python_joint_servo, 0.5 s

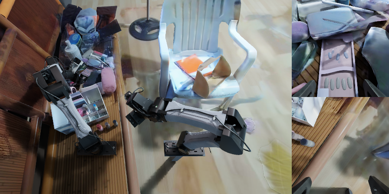R joints 64 66 48 -41 11 16, 151 18 141, 38 36 -85, 70 -71 1, 91. L joints 32 132 95 -32 41 61, 479 402 31, 56 -42 -71, -60 -80 0, 77. Camera -170 -28 856, 50 0 -87, 0 -100 0
right.servo_j([1.113, 1.159, 0.846, -0.718, 0.194, 0.285])
right.gripper.move(0.091)
left.servo_j([0.563, 2.312, 1.666, -0.563, 0.723, 1.066])
left.gripper.move(0.077)

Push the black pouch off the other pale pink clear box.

right.gripper.move(0.092)
left.servo_j([0.585, 2.331, 1.637, -0.534, 0.725, 1.081])
left.gripper.move(0.078)
